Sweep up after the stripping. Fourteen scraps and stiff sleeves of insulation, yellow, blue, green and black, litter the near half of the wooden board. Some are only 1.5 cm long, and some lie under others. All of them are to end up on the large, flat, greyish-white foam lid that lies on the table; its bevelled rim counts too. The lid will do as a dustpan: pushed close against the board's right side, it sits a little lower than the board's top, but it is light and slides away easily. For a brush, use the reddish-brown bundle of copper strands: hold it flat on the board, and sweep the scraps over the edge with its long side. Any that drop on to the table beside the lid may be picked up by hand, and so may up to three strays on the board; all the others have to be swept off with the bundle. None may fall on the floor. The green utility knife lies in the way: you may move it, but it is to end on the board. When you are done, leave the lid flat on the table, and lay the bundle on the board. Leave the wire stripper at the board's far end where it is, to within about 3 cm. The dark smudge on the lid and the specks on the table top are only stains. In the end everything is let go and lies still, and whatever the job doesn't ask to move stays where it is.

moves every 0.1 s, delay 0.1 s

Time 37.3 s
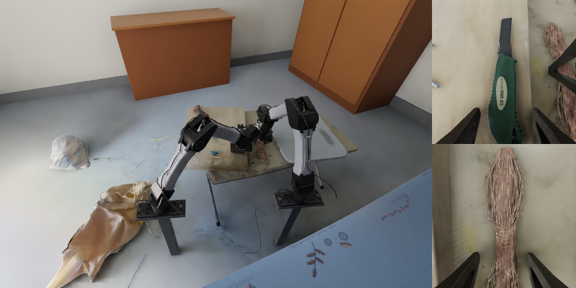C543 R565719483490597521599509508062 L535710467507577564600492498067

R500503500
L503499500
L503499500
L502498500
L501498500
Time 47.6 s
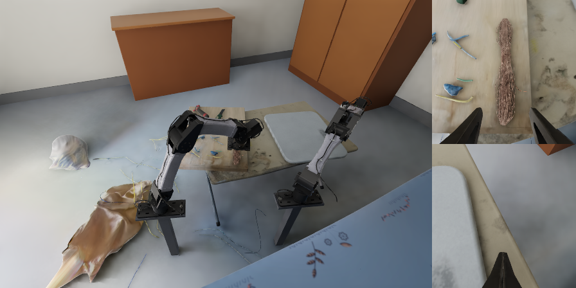C543 R694705515517575564598491485000 L529692449503582557600500495062

R501498502
R501498502
hold
hold
hold
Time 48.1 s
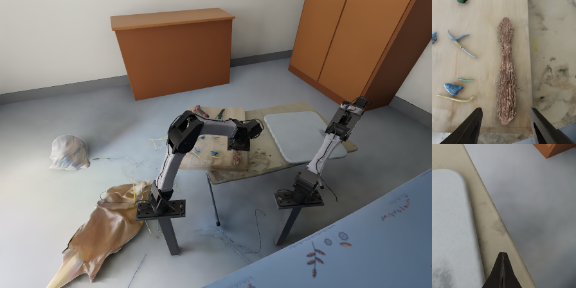C543 R694705516518574565598490485000 L529692449503582556600500494062

R499502503 L500506499
R499504507 L500512498
R497510516 L500523496
R496515522 L503529497
R492521524 L507532500502501497500
R488525521497500502500 L510531504502500496500
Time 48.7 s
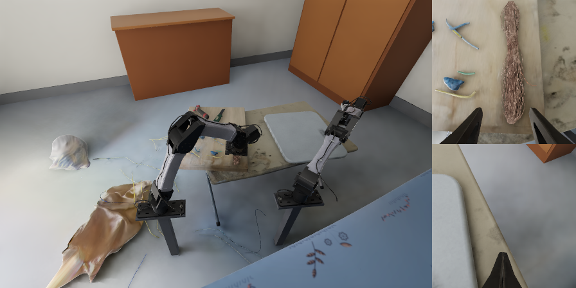C543 R697707522519571568598488485000 L525700445500584554600504494062

R488521512495501503500 L512524507503500496500
R491521504495502503500 L511523507502500496500
R494520498495503503500 L509523506
R495520497495503502500 L508522505
R495520497495503502500 L507521505
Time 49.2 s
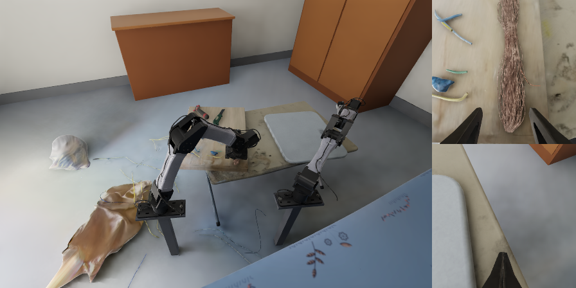C543 R695711526517572568598488487000 L527705446503583556600501494062

R495523497495503502500 L506519504
R495524498496503502500 L506517504
R495523498496502502500 L506516504
R495523498496502502500 L505516504
R495522498496502502500 L505516503
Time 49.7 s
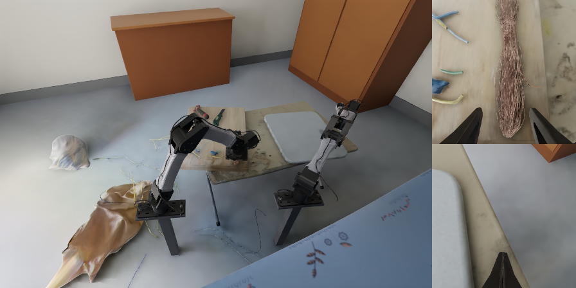C543 R695715526517572567598489487000 L527706446503583556600500494062

R495520499497502501500 L504516503
R496516499497502501500 L504515503
R495514499497502501500 L504515503
R495512499497502501500 L503512503
R496511499497502501500 L503506502
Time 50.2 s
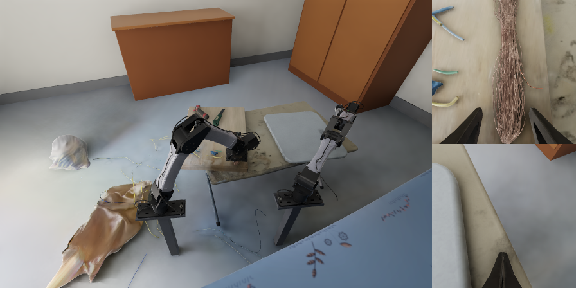C543 R695717526517573567598489487000 L528710447503583556600501494062

R495512498497502501500 L502501502
R495512498497502501500
R495511498497502501500
R497504500
hold
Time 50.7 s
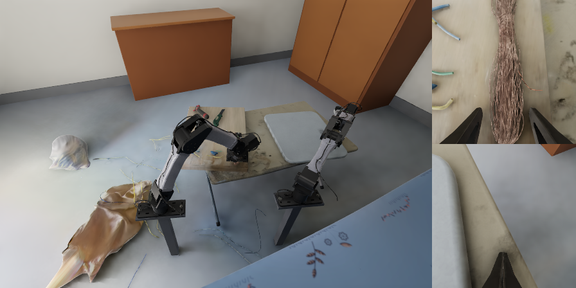C543 R693720525517574564598490486000 L528710447504582556600500493062

hold
R501499499
hold
hold
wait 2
R498499499 L500500499500500501460
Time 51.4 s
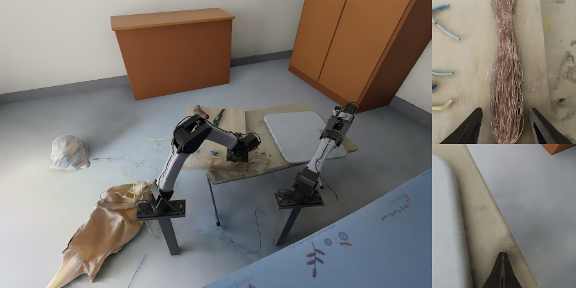C543 R693720525518575564598490485000 L528710447504583556600500493062

R496498499 L500500499500500501460
R490498497 L500500500500500501460
R483498495 L499500500500500501465
R476499491498500502500 L499495500500500501465
R472499488497500503500 L499490500500500501465
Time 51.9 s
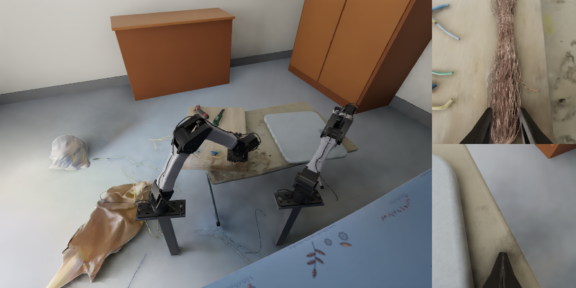C543 R691720525520573566598488484000 L528710447504582556600500494035

R469499484496500504500 L497477500
R469499481496501504500 L496464501
R469499478496501504500 L487452500
R469499477497502504500 L479440500
R469499477497502504500 L465436502502500497490
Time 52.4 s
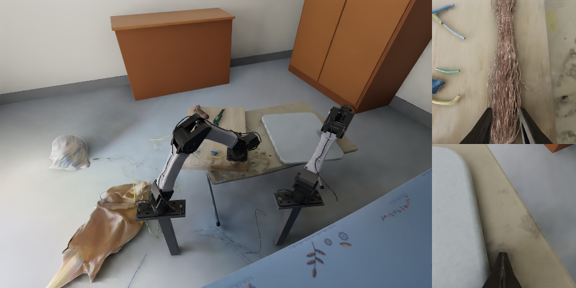C543 R681720517518575564598491483000 L525706445500585553600505493035

R469499478497502504500 L454437505504500495490
R469499478496502504500 L439451505504500496490
R468499478496502504500 L432464503504501498490
R468499478496501504500 L428476503504502498490
R467499478496501505500 L429481504505503496490
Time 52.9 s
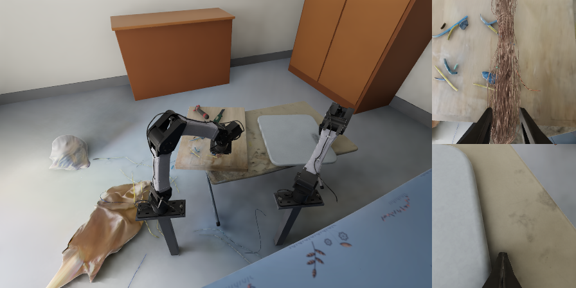C543 R671720509518576562598493480000 L499695444497586550600505497035

R470499484496499506500 L433482507507504494490
R471499490495497507500 L439482511509505492490
R474499503494494508500 L448484514510507492490
R473499512493491510500 L453488516511508492490
R473498521492488511500 L465491517512509493490
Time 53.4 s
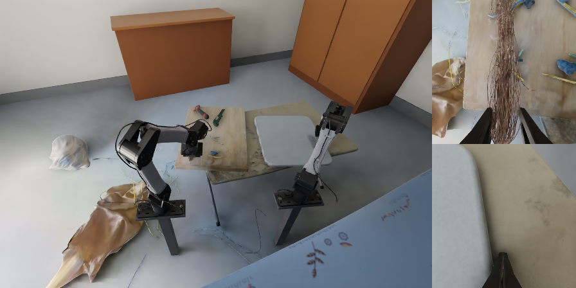C543 R664720507514579560598497482000 L465699441494589545600506502035

R475501526493487511500 L474492518513509493490
R479506517492489510500 L489487520514509493490
R481508508492490510500 L498483522514509493490
R483507500494492508500 L505481520513508494490
R484506498495493507500 L509480518513507494490
